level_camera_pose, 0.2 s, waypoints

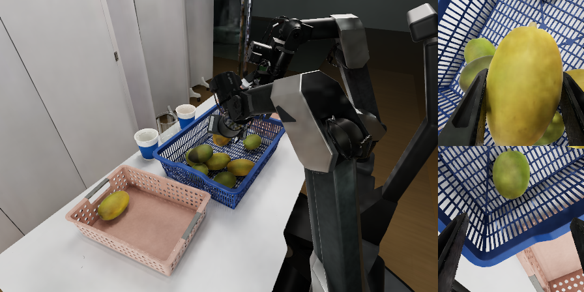R 138 395 704, -26 97 -1, -42 -10 90, 81. L 10 406 579, -19 74 64, 97 24 1, 56. Camera 561, 0 62 79, 100 0 0
R535599426474597499458490590081 L503601395481574564597524501056

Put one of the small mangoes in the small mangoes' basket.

R531601423476597498453491588079 L500596390474571565596527509045
